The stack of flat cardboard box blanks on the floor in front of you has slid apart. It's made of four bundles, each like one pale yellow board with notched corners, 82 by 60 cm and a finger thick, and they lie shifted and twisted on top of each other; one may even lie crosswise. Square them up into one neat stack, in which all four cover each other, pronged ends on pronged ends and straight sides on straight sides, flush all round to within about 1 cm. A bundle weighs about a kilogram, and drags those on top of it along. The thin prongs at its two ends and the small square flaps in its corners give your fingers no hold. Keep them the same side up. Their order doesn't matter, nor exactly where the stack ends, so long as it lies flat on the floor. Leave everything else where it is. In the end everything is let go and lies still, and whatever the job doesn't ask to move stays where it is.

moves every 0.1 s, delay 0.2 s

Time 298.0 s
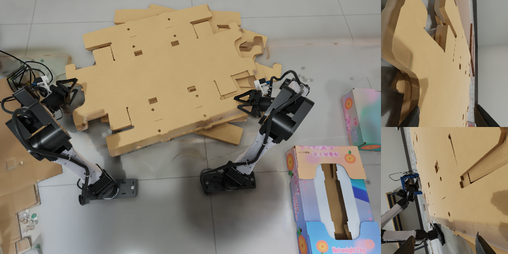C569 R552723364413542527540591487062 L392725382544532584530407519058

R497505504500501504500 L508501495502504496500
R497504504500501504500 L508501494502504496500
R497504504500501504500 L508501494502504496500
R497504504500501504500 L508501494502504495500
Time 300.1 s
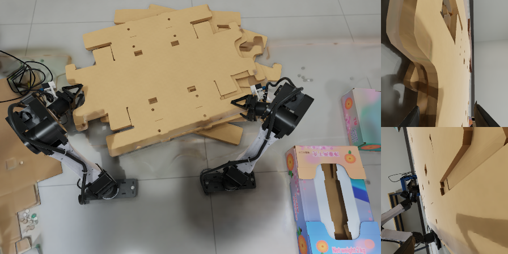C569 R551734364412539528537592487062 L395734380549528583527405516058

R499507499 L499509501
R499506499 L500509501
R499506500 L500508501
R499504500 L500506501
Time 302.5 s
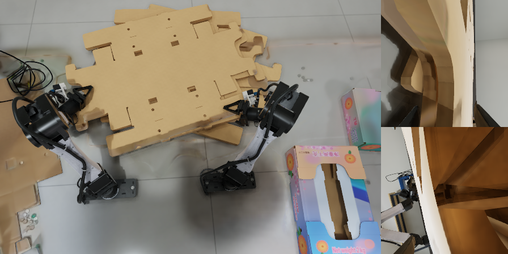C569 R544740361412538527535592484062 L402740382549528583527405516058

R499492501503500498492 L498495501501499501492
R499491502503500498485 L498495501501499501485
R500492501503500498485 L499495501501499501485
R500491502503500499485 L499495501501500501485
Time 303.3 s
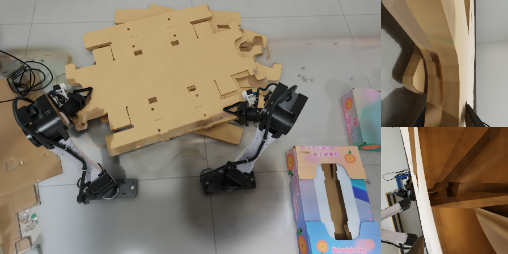C569 R544740361412540527538591486041 L402740383547529583527405517036

R499496503500501502492 L501497501500500500492
R499492503501501502492 L501491501501501500492
R499487503501502503490 L501485501
R499483504501502503490 L501479502503502501490
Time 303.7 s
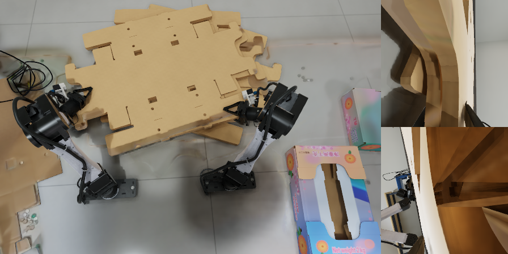C569 R544739361413540527538591486041 L402739383547528583528405517036

R500482504501502503490 L501475502504503501490
R500482504501502503490 L502474501505504500490
R500482504501502503490 L502471502506504500490
R500487504501501503490 L503474502507504500490
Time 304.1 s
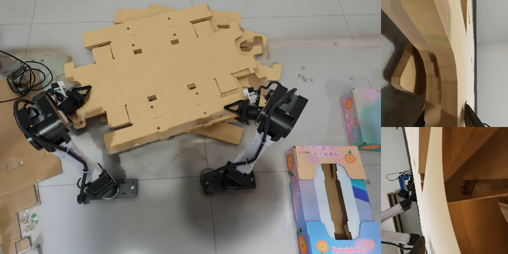C569 R543735361412539528537592487039 L402736383547530583528406518035

R500491504501501503490 L502476502507504500490
R500496503500501502490 L502481501506504500490
R500499502499500501490 L502485501505504500490
R500500501 L502488501504503500490
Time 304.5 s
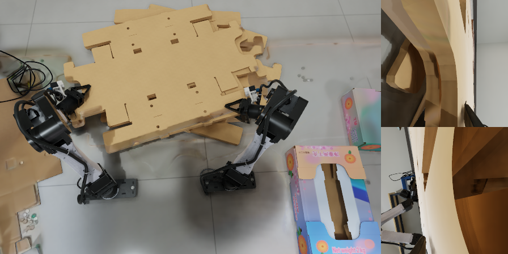C569 R544732361412538529536592488038 L401735383546530583527406519035

L502487501504503500490
L502487501504503500490
L502487501505503500490
L502487501505503500490
L502487500504503500490
L502488501504503500490
L502488501504503500490
L502488501504503500490
R502501501498500500490 L497485502505502502490
R504502501497500498490 L493483503505501503490
R506504501496500497490 L489481505506500504490
R508505500496500496490 L485480506506498505490
R508505500496500496490 L487481506506499505490
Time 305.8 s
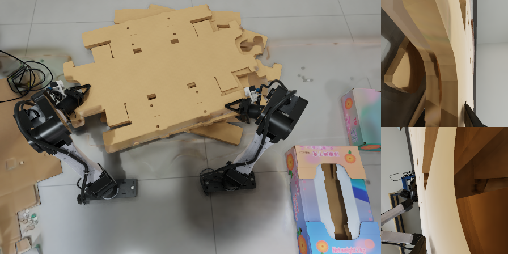C569 R544731361412538529536593488038 L401734383546530583527406519035

R507505500496500496490 L489482506506499505490
R506504500496499496490 L490484506506500505490
R506504500496499497490 L491485505505500504490
R506504500496500497490 L492486505505500504490
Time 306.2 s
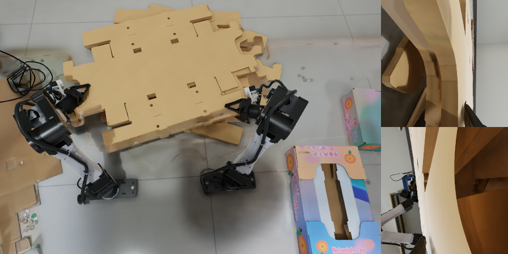C569 R544731361412537530535593488038 L401733383546530583527406519035

R506504500496499497490 L492487505505500504490
R505504500496499497490 L493488504505500504490
R505504501497499497490 L493488504505500503490
R505504501497499497490 L493489504504501503490
R504504501497499497490 L494490503504501503490
R504504501497499497490 L494490503504501503490
R504504500497499497490 L495491503504501503490
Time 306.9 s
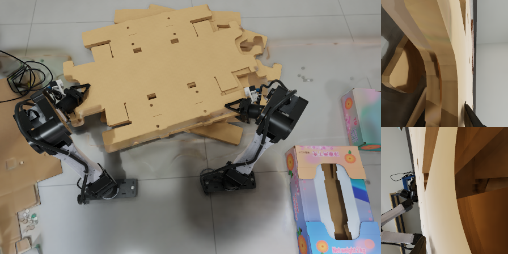C569 R544731361412537529535593488038 L401733383547530583527406520035

R504505499497499497490 L497490504505501503490
R504506498496499497490 L498490504505502503490
R504507496495499496490 L500489504505503502490
R504508495495498496490 L503488504506504502490
R504510493494498495490 L505487505506505502490
R504511492493498495490 L508487505506506502490
R503509492494499496490 L509486510506507502490
R502509493494500496490 L510486514507509501490
R499508492495503497490 L511485524507511502490
R497507492495505497490 L512486532507513502490
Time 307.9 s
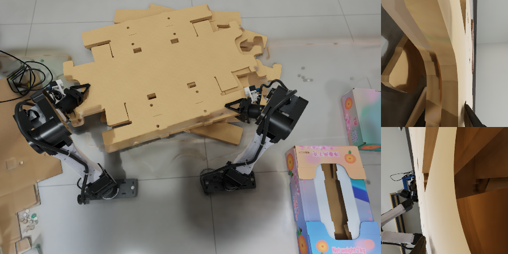C569 R544731361412537529535593487038 L401733383547531583527406520034

R495507490495506498490 L514488538507515502490
R495507488494507498490 L516491540507516502490
R494507487494507499490 L519492541508516502490
R493507487493508499490 L521494541508516502490
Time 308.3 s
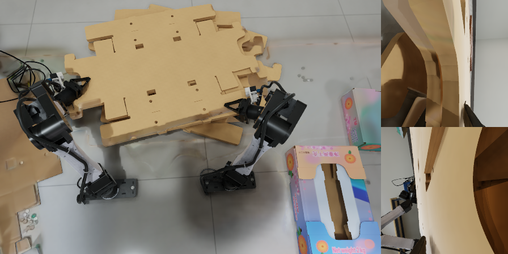C569 R543730362414537536534593487038 L402730390552530580526405518034

R493507487494508500490 L523495540508517503490
R492507487494508500490 L525494541508517503490
R492507487493507501490 L526494541508517503490
R491507487493507501490 L528495540509518503490
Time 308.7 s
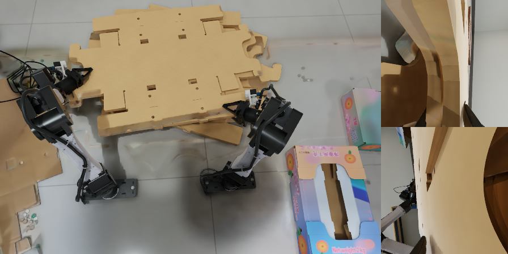C569 R541730360418536544533593485037 L403730401559529575526405516033

R490508487494507501490 L530495540509518503490
R490508487494507501490 L531496538510517504490
R491509488493505501490 L528497528510514504490
R492509490493504501490 L528498525510513504490
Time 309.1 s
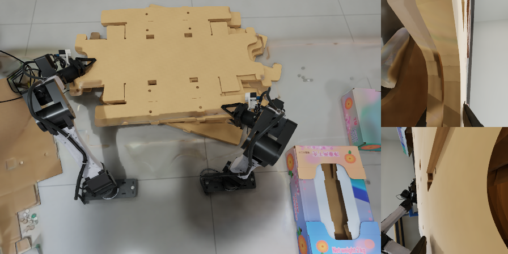C569 R539729359422536551531593483037 L406729412567528569526404514032

R491510491494504501490 L529497524510514504490
R492510491494503501490 L528497521510513504490
R494510491493502502490 L527498515510511504490
R495511493494500501490 L525498511510510504490
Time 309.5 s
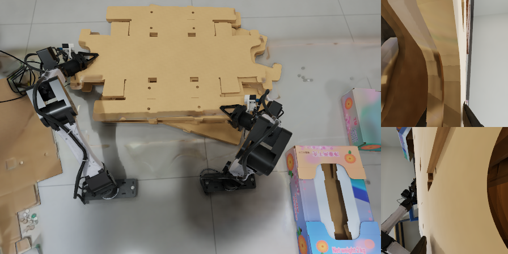C569 R538728358425536555530593481037 L407729418570528565526404513032

R496511493494500500490 L521500509509509504490
R496510493494500500490 L517501509508508505490
R496510494494500500490 L517501509508508505490
R497509494494500500490 L514503508508506505490
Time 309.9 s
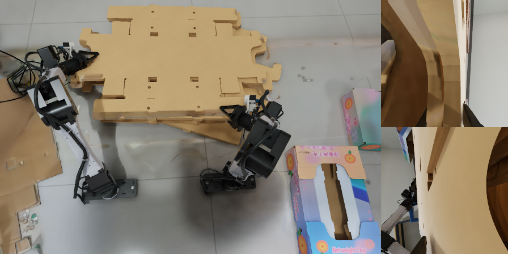C569 R538728358425536556530593481037 L407728419571528565526404513032

R497509494494500499490 L511505508507506505490
R497509494494500499490 L509507507506505505490
R498508494494500499490 L506507507506504505490
R498509494494500499490 L503509506505503505490
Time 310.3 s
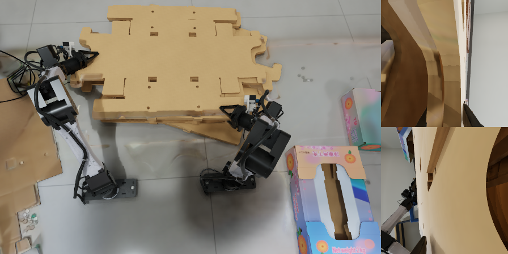C569 R538728358425536556530593480037 L407728419571528565526404513032

R498509494495500499490 L502509506505503505490
R498509495495500499490 L503509506505503505490
R498509495495500499490 L503509506505503505490
R498509495495500499490 L503509506505503505490
